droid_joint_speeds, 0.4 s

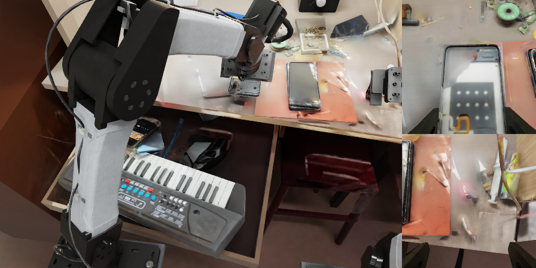R joints -16 92 58 -26 -8 -14, 375 -315 91, 51 0 -86, 0 -100 0, 91. L joints -33 122 87 -21 -19 -23, 471 -8 63, 62 -2 -78, -6 -100 -2, 73. Camera -85 -5 560, 57 14 -81, 14 -99 -8

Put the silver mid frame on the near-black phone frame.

[0.00, 0.00, 0.00, 0.00, 0.00, 0.00, 0.00, -0.22, 0.27, 0.47, -0.30, -0.13, -0.23, 0.32]
